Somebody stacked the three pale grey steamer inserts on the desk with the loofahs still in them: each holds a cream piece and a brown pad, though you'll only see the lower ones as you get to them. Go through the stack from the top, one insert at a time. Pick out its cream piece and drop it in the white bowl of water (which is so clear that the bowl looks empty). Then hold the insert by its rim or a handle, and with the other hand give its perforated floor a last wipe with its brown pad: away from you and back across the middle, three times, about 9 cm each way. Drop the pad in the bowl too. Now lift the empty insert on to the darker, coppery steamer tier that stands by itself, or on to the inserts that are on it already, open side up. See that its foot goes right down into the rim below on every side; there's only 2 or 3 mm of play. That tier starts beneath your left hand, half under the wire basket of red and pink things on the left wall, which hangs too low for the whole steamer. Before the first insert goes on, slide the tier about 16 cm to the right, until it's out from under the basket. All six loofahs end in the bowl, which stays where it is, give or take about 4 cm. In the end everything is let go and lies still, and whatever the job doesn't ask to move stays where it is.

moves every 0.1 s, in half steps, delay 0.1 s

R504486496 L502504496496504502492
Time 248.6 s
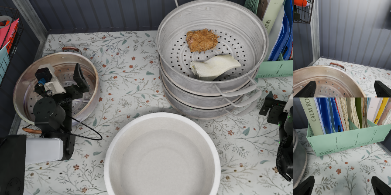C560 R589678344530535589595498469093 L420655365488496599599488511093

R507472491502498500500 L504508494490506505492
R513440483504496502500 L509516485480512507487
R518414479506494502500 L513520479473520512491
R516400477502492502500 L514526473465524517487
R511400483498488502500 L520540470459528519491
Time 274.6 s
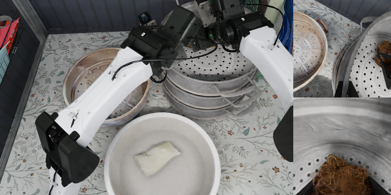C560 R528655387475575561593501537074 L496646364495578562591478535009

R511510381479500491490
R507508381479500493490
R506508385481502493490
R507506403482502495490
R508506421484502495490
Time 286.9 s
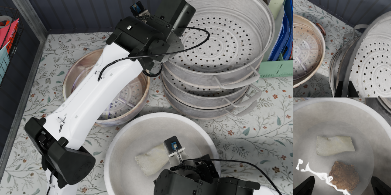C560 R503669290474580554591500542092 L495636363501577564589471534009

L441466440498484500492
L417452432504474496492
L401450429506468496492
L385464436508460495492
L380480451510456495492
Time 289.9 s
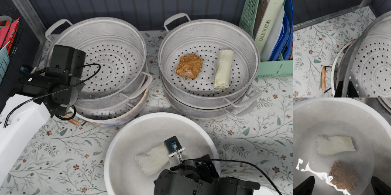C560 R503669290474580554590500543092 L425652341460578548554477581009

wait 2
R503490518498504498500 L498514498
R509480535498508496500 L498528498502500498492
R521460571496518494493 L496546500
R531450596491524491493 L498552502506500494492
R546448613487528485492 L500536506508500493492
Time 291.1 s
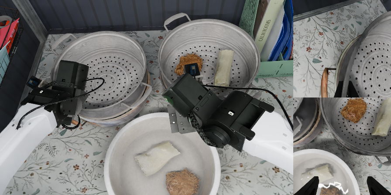C560 R517648328495585553600500509076 L423667340461579547553478582009

R582508604471526492500 L502504506508500497492
R580518606473528494500 L503496508508500497492
R578534605476528498500 L502494506506500498492
R574544607480528499500 L502494504
R565550594482524499500 L502494502
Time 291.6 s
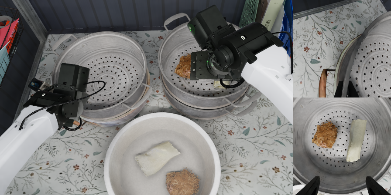C560 R534647355507590544599500486074 L423668341462579548553477581009

R558552582486520501500 L502494502
R540546555488512501500 L502494502
R527538534490508501500 L502494502
R511528515492504499500 L502494502
R502522506492500499500 L502494500
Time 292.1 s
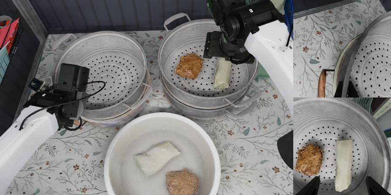C560 R543652367510591540597500475074 L424668341462579548553476581009

R500522500492500499500 L500494500
R498522502492500499500 L500496500
R498526502494500498500
R500526502494500498500
R500524500494500498500
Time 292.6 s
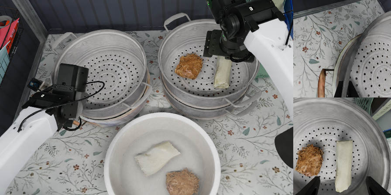C560 R543652368510591539597499476074 L424667341462578549553474581009

R500520500
R500516500
R502508498
hold
hold
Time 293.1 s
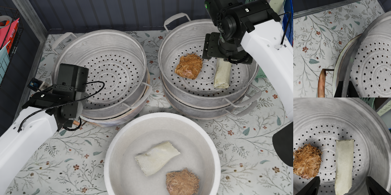C560 R543656368511592536597498476074 L424667341462578549553475581009

R502494500
R500494500
R500494500
R500494500
R502494500
R500494500
R500494500
R500494500
R500494500
R500494500
R500494500
R500494500
R500494500
R500494500 L498502498
R502494500 L496504496
R502494500 L492504495
R500494500 L489502493
R500496500 L492498495
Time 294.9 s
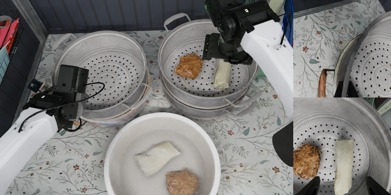C560 R543656367511593536597498476074 L423668341462578549553474581009

R500496500 L496498494
R500496500 L498498494
R500496500 L498498494
R500496500 L498498494
R502496500 L498498496
L498498496
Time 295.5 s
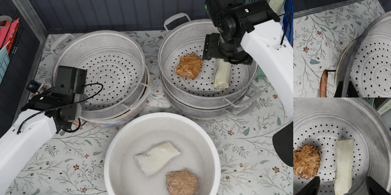C560 R543655367511592537597498476074 L423668340463578550552474581009

hold
hold
hold
R500504502
R500504502
R500504500
hold
R498504500
R498504500
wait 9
R498522496494504498500 L498500500500500500530
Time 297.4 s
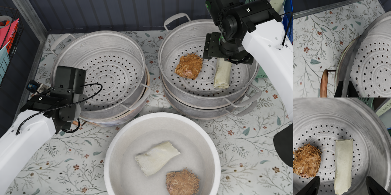C560 R543655367511592537597498476074 L423668340463578550553474581009

R497540492490506499500 L500500500500500500530
R499570488484510497500 L498504498498500502522
R501594488480514497500 L497522488486502505500
R502590496484512499500 L499516480482504507500
R500578504490510501500 L502500476482504507500
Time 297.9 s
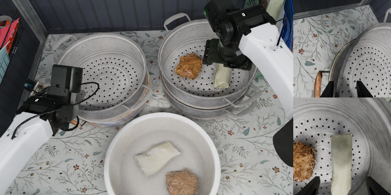C560 R544662365513594531596496472074 L423664342464575555551467579038

R498566506496506500500 L506474471484504505500
R497558510 L506456469488502505500
R497552510 L508458467488504505500
R499542512 L505466464488502505500
R497528510 L502486468488502505500
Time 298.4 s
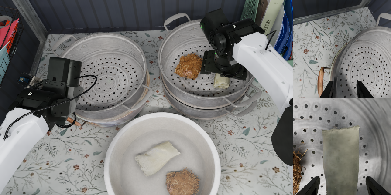C560 R544674365514595527595494470074 L424655340463576554551469580038

R498518506 L500502474488502503500
R498508506 L500510478488502503500
R500508502 L501510482490504503500
R502508500 L503508484490504503500
R502510500 L503508486492504503500
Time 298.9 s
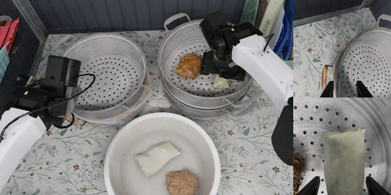C560 R543675366514595528595495470074 L423654338462577552551471581038

R502508500 L503506488492502503500
R502508500 L503504492
R502508498 L502502496
R502508498
R502508500
